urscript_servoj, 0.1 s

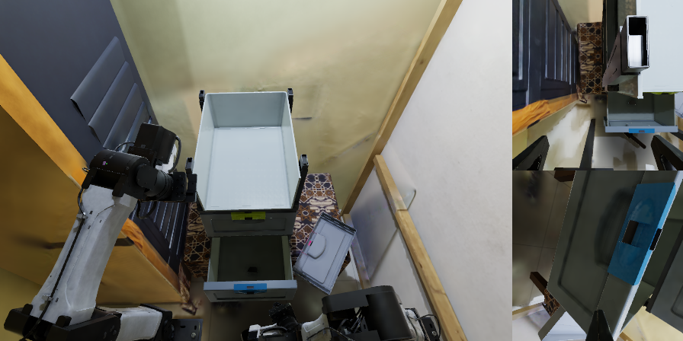R joints 95 123 41 8 45 -27, 90 1 179, 69 26 -68, 60 33 73, 0. L joints -15 78 98 -84 -8 -14, 277 267 558, 45 2 -89, 1 -100 -2, 95. Camera -94 55 1103, 62 1 -78, 0 -100 -1
servoj([1.6631, 2.1496, 0.7187, 0.1375, 0.7889, -0.4796]) # right
rq_move(255) # right
servoj([-0.2686, 1.3616, 1.7030, -1.4629, -0.1347, -0.2440]) # left
rq_move(0) # left

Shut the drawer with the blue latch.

servoj([1.6830, 2.2016, 0.7155, 0.2546, 0.8859, -0.4525]) # right
